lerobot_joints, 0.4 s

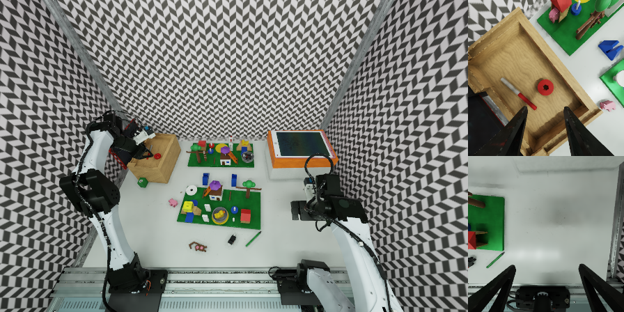R joints -7 56 52 -64 -2 -6, 208 -321 155, 35 0 -94, 0 -100 0, 90. L joints 15 131 131 -73 23 57, 502 372 168, 35 -33 -88, -71 -70 -2, 52. Camera -47 -54 795, 64 1 -77, 0 -100 -1
{"right_j1.pos": -6.9, "right_j2.pos": 56.5, "right_j3.pos": 51.6, "right_j4.pos": -64.2, "right_j5.pos": -2.2, "right_j6.pos": -6.4, "right_grip.pos": 99, "left_j1.pos": 15.3, "left_j2.pos": 130.9, "left_j3.pos": 131.3, "left_j4.pos": -73.2, "left_j5.pos": 23.3, "left_j6.pos": 57.4, "left_grip.pos": 56}

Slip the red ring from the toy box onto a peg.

{"right_j1.pos": -6.9, "right_j2.pos": 56.5, "right_j3.pos": 51.6, "right_j4.pos": -64.2, "right_j5.pos": -2.2, "right_j6.pos": -6.4, "right_grip.pos": 99, "left_j1.pos": 15.6, "left_j2.pos": 131.6, "left_j3.pos": 130.8, "left_j4.pos": -72.4, "left_j5.pos": 24.8, "left_j6.pos": 57.2, "left_grip.pos": 57}
